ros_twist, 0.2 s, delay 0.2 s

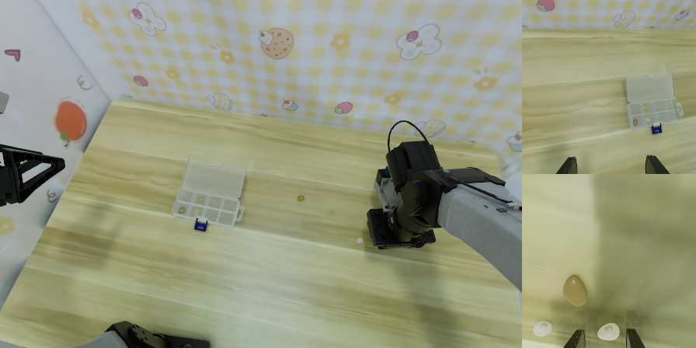R 255 -188 20, -1 0 -100, 15 -99 0, 29. L 260 371 252, 61 -33 -72, -25 -94 22, 49. Camera 101 11 615, 41 10 -91, 11 -99 -6

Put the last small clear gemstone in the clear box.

right_twist: {linear: {x: 0.003, y: 0.001, z: -0.001}, angular: {x: 0.00, y: 0.00, z: 0.00}}
right_gripper: {position: 0.030}
left_twist: {linear: {x: 0.000, y: 0.000, z: 0.000}, angular: {x: 0.00, y: 0.00, z: 0.00}}
left_gripper: {position: 0.048}
